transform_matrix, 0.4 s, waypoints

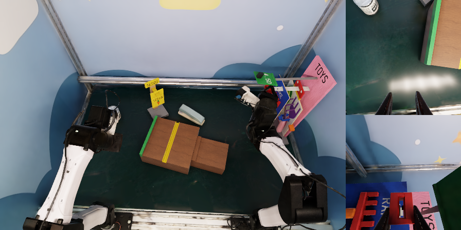R 474 -348 315, 90 -45 -2, 0 -3 100, 27. L 250 272 235, 37 -3 -93, -10 -100 0, 33. Camera -100 17 963, 56 4 -83, 4 -100 -1
right matrix: 0.446 0.001 0.895 0.474 0.895 -0.032 -0.445 -0.348 0.028 0.999 -0.016 0.315; gripper: 0.027
left matrix: 0.922 -0.097 0.375 0.250 -0.091 -0.995 -0.033 0.272 0.376 -0.003 -0.926 0.235; gripper: 0.033

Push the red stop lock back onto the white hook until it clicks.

right matrix: 0.451 0.005 0.892 0.473 0.892 -0.040 -0.451 -0.351 0.034 0.999 -0.022 0.311; gripper: 0.016
left matrix: 0.922 -0.097 0.375 0.250 -0.090 -0.995 -0.035 0.272 0.376 -0.002 -0.926 0.235; gripper: 0.034
